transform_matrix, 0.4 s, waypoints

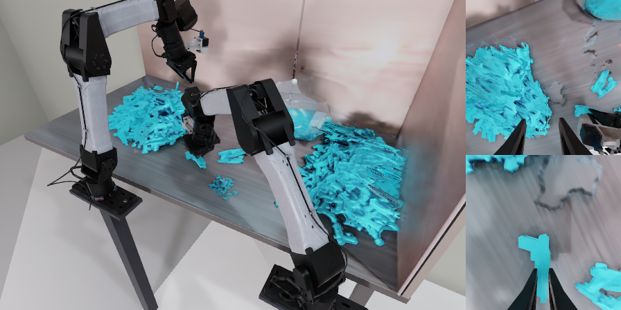R 267 162 34, 18 31 -93, 88 -48 1, 16. L 396 285 227, 33 -2 -95, -31 -95 -9, 42. Camera -314 -297 602, 68 39 -62, 50 -87 0
right matrix: 0.441 0.880 0.179 0.267 0.823 -0.475 0.312 0.162 0.359 0.009 -0.933 0.034; gripper: 0.016
left matrix: 0.894 -0.306 0.326 0.396 -0.317 -0.948 -0.021 0.285 0.315 -0.085 -0.945 0.227; gripper: 0.042

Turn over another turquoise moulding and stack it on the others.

right matrix: 0.443 0.880 0.173 0.267 0.825 -0.476 0.305 0.160 0.351 0.007 -0.936 0.029; gripper: 0.008
left matrix: 0.893 -0.308 0.327 0.396 -0.319 -0.948 -0.022 0.285 0.317 -0.084 -0.945 0.227; gripper: 0.043
